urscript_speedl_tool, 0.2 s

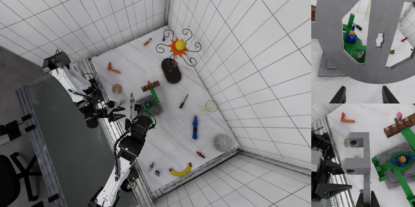R -120 711 63, -24 72 66, 95 30 3, 9. L -208 819 87, 93 37 8, 22 -36 -91, 48. Camera 976, 0 98 17, 100 0 0

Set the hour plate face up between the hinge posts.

speedl(in_tool([-0.010, 0.057, -0.155, 0.01, 0.17, 0.14]), a=5) # right
rq_move(255) # right
speedl(in_tool([0.109, 0.081, -0.002, -0.04, -0.13, 0.11]), a=5) # left
rq_move(150) # left
